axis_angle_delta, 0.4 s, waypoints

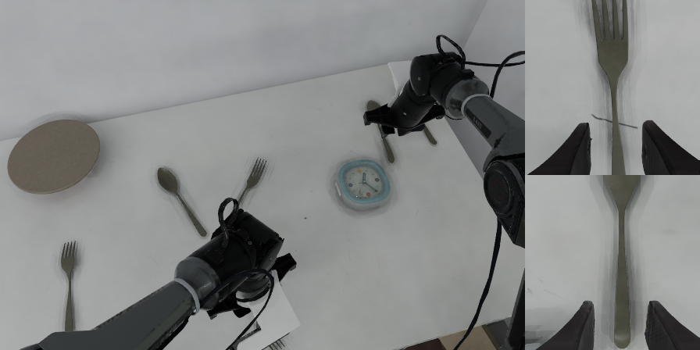R 472 -337 66, 25 -4 -97, -15 -99 0, 27. L 217 10 68, 0 0 -100, -30 95 0, 27. Camera 13 44 770, 51 -13 -85, -25 -97 0

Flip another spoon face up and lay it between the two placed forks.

right position: 0.0 0.0 0.0; gripper: 2.7
left position: 0.0 0.0 0.6; rotation: -0.64 0.12 0.76 0.3; gripper: 2.7
